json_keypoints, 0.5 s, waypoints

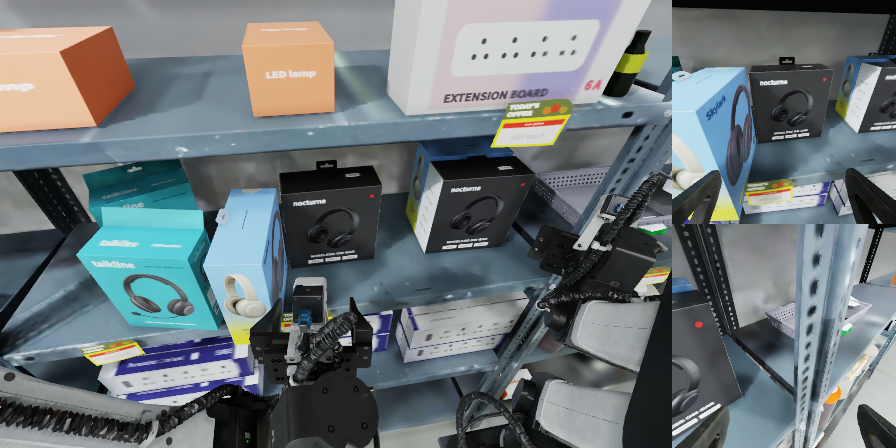R 248 -524 165, 74 -64 -18, -66 -76 0, 94. L 174 -51 183, 98 -16 -7, -16 -99 1, 94. Camera -81 -36 547, 75 -13 -65, -17 -99 0
{"right": {"points": [158.7, -446.9, 186.7, 285.2, -481.2, 164.9, 210.5, -567.4, 165.3]}, "left": {"points": [55.5, -31.4, 192.0, 164.3, -107.0, 183.6, 182.9, 5.1, 182.9]}}

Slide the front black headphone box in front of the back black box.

{"right": {"points": [200.7, -417.5, 169.4, 333.1, -422.6, 160.6, 280.4, -523.4, 160.6]}, "left": {"points": [171.1, -175.4, 187.5, 240.4, -284.3, 156.0, 300.0, -187.4, 157.8]}}
